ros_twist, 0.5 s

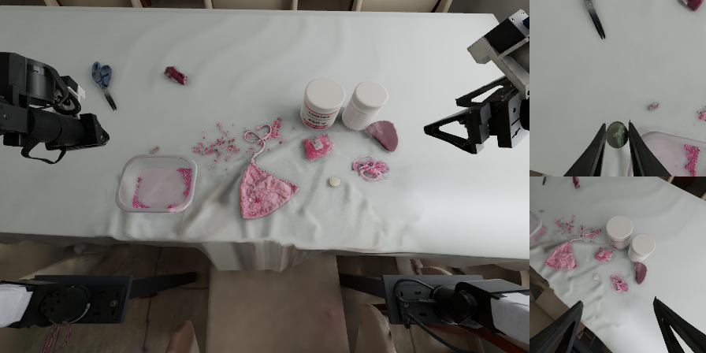R 305 -321 260, 49 38 -78, 60 -80 -1, 88. L 365 391 105, 42 10 -90, 18 -98 -3, 27. Camera 80 -21 554, 37 1 -93, 0 -100 -1

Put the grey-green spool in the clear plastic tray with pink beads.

right_twist: {linear: {x: 0.000, y: 0.000, z: 0.000}, angular: {x: 0.00, y: 0.00, z: 0.00}}
right_gripper: {position: 0.088}
left_twist: {linear: {x: -0.063, y: -0.093, z: 0.009}, angular: {x: -0.03, y: 0.08, z: -0.07}}
left_gripper: {position: 0.000}
